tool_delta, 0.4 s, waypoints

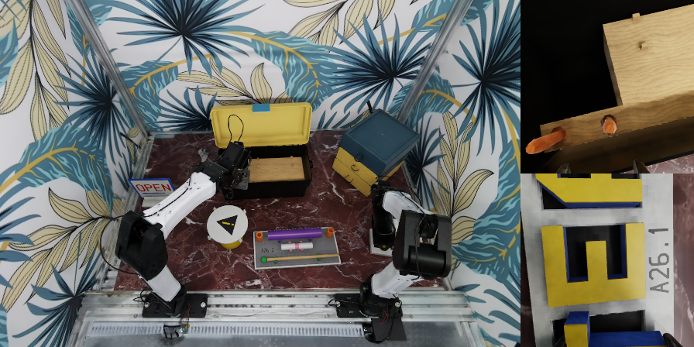R 408 944 347, 28 94 -21, -20 -15 -97, 55. L -95 799 525, 10 83 55, 98 1 -19, 37. Camera 974, -2 83 56, 100 2 0

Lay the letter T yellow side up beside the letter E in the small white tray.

R492488494503498499493 L500500500500500499501
